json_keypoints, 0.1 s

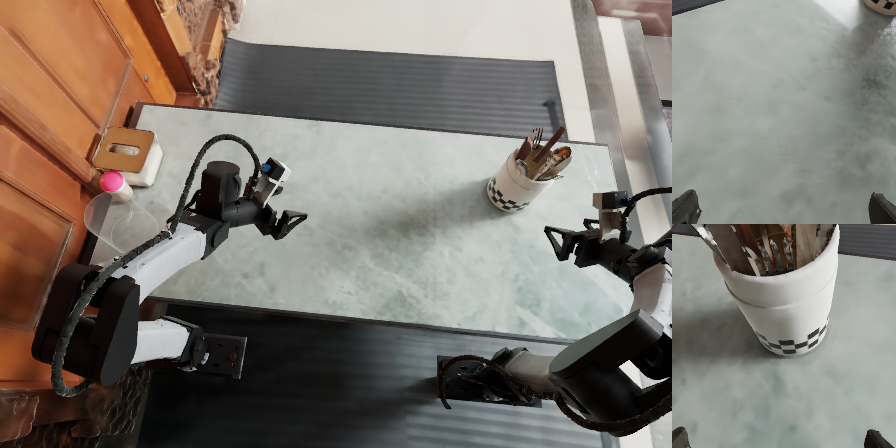R 304 -441 144, 72 33 -62, 31 -94 -14, 93. L 320 139 107, 47 -68 -56, -71 -67 22, 93. Camera -33 17 897, 37 2 -93, 9 -100 1
{"right": {"points": [218.1, -480.2, 217.6, 286.2, -387.7, 151.3, 321.7, -494.0, 135.8]}, "left": {"points": [263.4, 221.0, 174.4, 279.5, 101.1, 120.0, 360.0, 176.7, 95.0]}}

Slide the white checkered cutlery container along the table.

{"right": {"points": [239.4, -503.2, 157.3, 304.0, -395.9, 113.5, 361.2, -493.3, 105.8]}, "left": {"points": [298.5, 169.2, 136.0, 296.8, 40.1, 105.6, 396.2, 92.0, 90.2]}}
